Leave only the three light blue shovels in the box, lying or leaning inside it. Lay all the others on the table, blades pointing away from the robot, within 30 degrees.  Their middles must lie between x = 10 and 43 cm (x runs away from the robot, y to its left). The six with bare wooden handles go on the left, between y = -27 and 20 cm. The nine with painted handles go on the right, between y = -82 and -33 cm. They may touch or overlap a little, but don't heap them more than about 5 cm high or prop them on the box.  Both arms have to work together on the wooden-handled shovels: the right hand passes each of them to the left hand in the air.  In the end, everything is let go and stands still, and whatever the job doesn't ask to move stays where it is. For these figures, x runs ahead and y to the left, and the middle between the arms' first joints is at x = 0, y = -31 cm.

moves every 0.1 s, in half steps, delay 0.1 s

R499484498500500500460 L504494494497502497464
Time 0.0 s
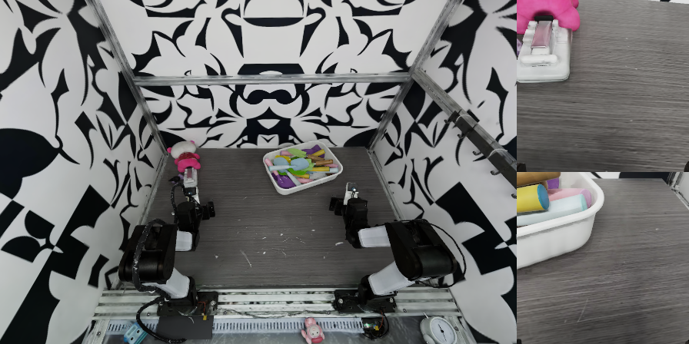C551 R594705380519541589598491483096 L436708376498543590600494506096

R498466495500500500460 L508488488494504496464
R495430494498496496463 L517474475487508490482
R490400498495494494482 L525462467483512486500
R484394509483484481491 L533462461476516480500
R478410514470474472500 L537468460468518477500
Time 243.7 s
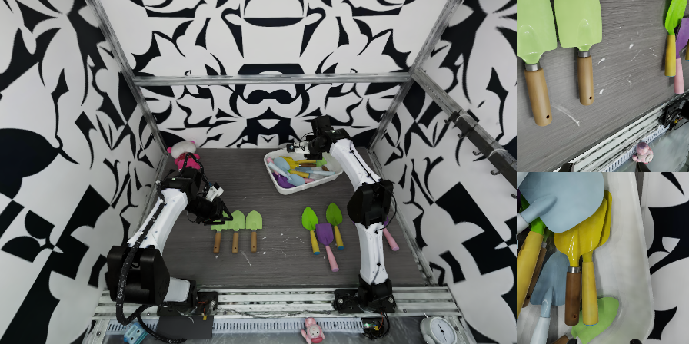C551 R551681423481583553496445584032 L472681339564577499577436501038

R500480500
R500480500
R512500508506498499500
R523520516505498498500
R537542525506500495500
R543542533511500495500
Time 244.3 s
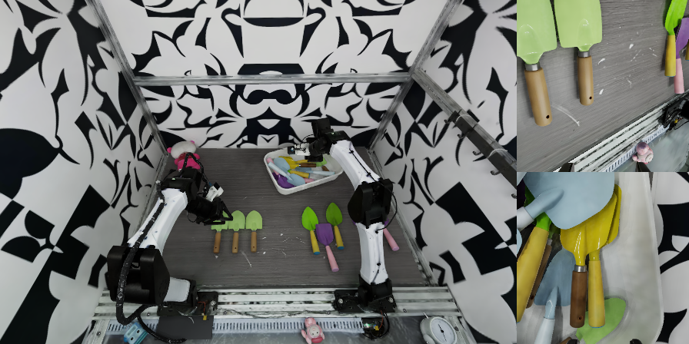C551 R553685423482584552495447585032 L472681339564577499577436501038

R542546540515498493500
R528532533515498495500
R526534539514496496500
R527544541514496496500
R530554543511498495500
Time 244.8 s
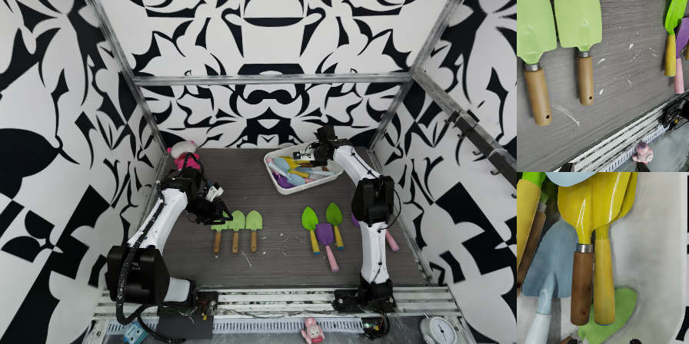C551 R562696429485582555494444582032 L472681339564577499577436501038

R528554533507498497500
R513548534505498498500
R499536533506496499500
R490528533506496499500
R490518533509496500500
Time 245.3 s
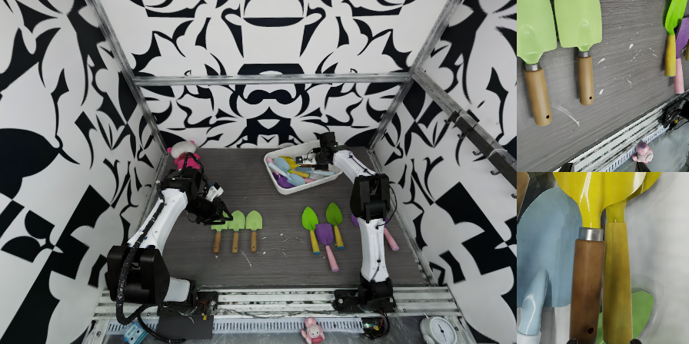C551 R566709433487583554493445583032 L472681339564577499577436501038

R490502533511498500500
R490492531512498501500
R492488530512498501500
R493492527509498500500
R492496526507498501500
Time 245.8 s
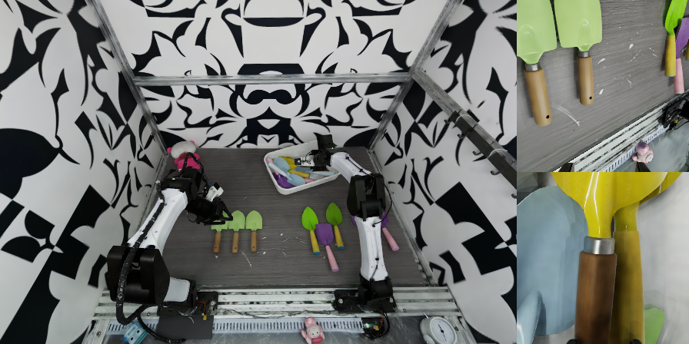C551 R566714435487583555493444583032 L472681339564577499577436501038

R492500526507498501500
R493498518506498499500
R493494514506498499500
R494492511
R494490511
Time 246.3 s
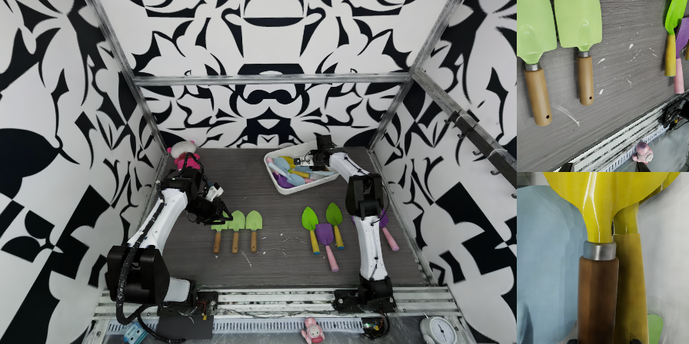C551 R566715437486582556492443582032 L472681339564577499577436501038

R494490511
R494490511
R494490511
R494490511
R494490511
R494490511
R494490511
R496492511
R497492508
R499492507
R499492507
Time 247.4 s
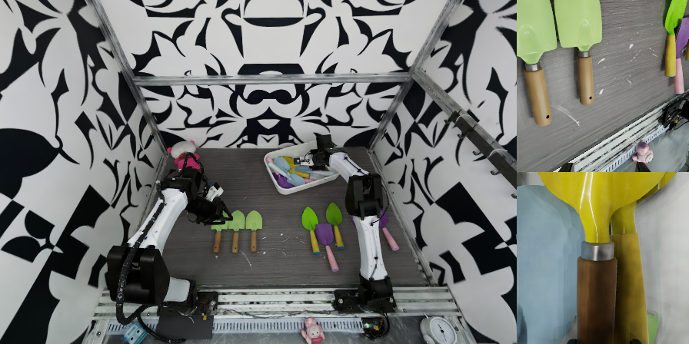C551 R566715438486582556492443581032 L472681339564577499577436501038

R498492505
R496492506
R498492505
R498492505
R499492507
R498492505
R498492505
R498492505
R498492505
R498492505
R498492505
R500494504
R500494504
R499498507
R498504510
R499504512
R499510512
